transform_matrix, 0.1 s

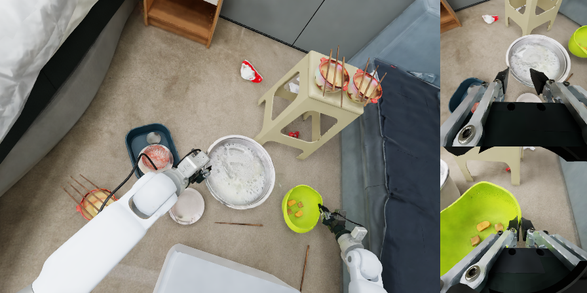R 534 -353 129, 74 17 -65, 23 -97 0, 9. L 464 242 303, 66 -35 -67, -47 -88 0, 45. Camera 194 302 1025, 43 -11 -90, 29 -92 26
right matrix: 0.634 0.232 0.737 0.534 0.154 -0.973 0.173 -0.353 0.758 0.003 -0.653 0.129; gripper: 0.009
left matrix: 0.588 -0.471 0.658 0.464 -0.314 -0.882 -0.352 0.242 0.746 0.000 -0.666 0.303; gripper: 0.045

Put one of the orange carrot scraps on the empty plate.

right matrix: 0.608 0.267 0.748 0.542 0.176 -0.964 0.201 -0.335 0.774 0.010 -0.633 0.181; gripper: 0.000
left matrix: 0.587 -0.472 0.657 0.464 -0.314 -0.881 -0.353 0.242 0.746 0.001 -0.666 0.303; gripper: 0.044
